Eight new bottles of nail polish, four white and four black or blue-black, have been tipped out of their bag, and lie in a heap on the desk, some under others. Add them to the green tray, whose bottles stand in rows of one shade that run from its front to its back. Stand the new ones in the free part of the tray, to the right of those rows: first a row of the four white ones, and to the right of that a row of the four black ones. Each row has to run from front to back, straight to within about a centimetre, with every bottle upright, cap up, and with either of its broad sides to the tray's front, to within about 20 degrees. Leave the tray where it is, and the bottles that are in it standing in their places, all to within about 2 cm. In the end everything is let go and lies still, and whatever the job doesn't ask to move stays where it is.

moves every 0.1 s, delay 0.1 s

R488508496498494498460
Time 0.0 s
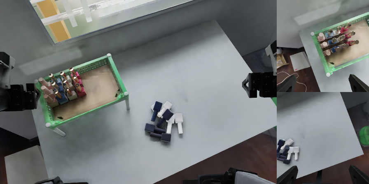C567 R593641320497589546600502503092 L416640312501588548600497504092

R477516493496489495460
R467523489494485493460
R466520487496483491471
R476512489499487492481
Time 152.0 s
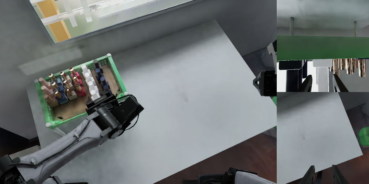C567 R593639320498588548600501503032 L462672323454549574415500447037

L504486494
L507472487
L513456479
L514447473
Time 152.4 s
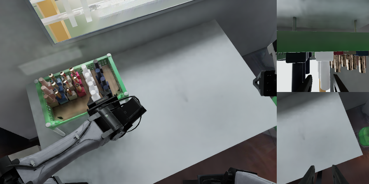C567 R593639320498588548600501503032 L465668322455549575414500449037

L510456468497498502524
L505470466495497504524
L496487474494496506513
L491495484495496505500
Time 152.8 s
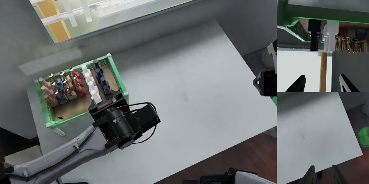C567 R593639320498588548600501503032 L473654314459550577413505451060

L488498491496496504500
L492498495497497503500
L494498497498497502500
L495498498498498502500
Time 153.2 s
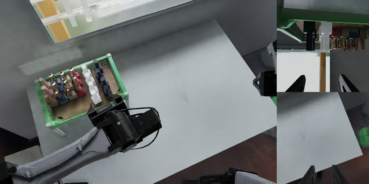C567 R593639320498588548600501503032 L471654311456550575414501449060

L496499498
L497500498
hold
hold
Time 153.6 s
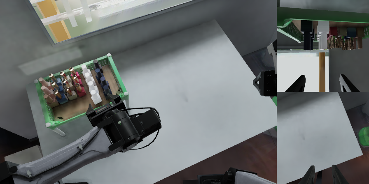C567 R593639320498588548600501503032 L471653311454550574415499448060

hold
hold
hold
hold
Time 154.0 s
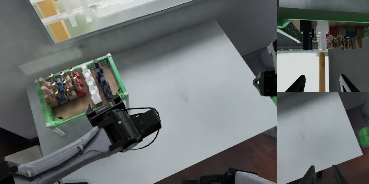C567 R593639320498588548600501503032 L470653311454550574415499448060

hold
hold
hold
hold
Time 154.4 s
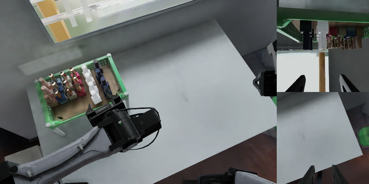C567 R593639320498588548600501503032 L470653311454550574415499448060

hold
hold
hold
hold
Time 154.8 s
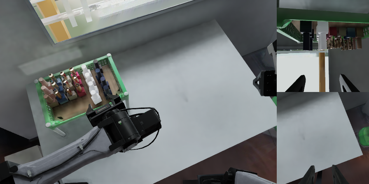C567 R593639320498588548600501503032 L470653311454550573415499448060

done
